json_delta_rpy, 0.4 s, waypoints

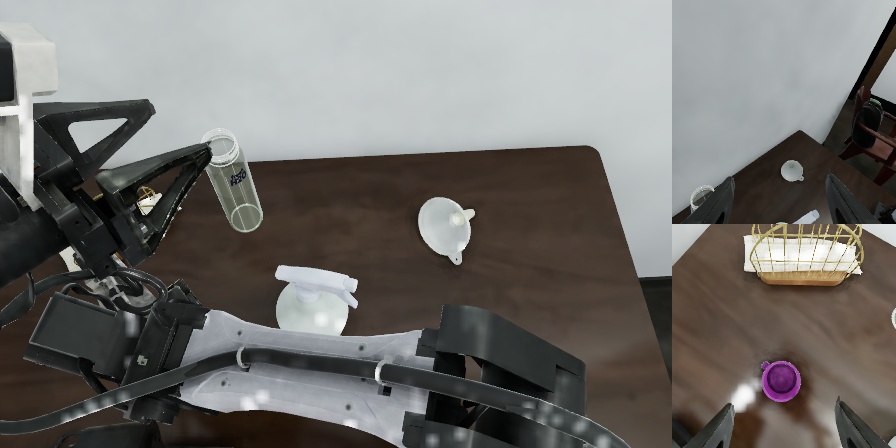R 164 228 110, 43 37 -82, 63 -77 -2, 69. L 211 125 420, 70 -70 -14, -68 -71 18, 65. Camera 3 1 720, 43 2 -90, 1 -100 -1

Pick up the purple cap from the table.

{"right": {"position": {"x": -6.0, "y": -2.1, "z": -48.0}, "rotation": {"roll": -5.1, "pitch": 3.1, "yaw": 11.9}, "grip": 0.76}, "left": {"position": {"x": 1.6, "y": 2.2, "z": 1.3}, "rotation": {"roll": -0.9, "pitch": 0.4, "yaw": 0.6}, "grip": 0.71}}
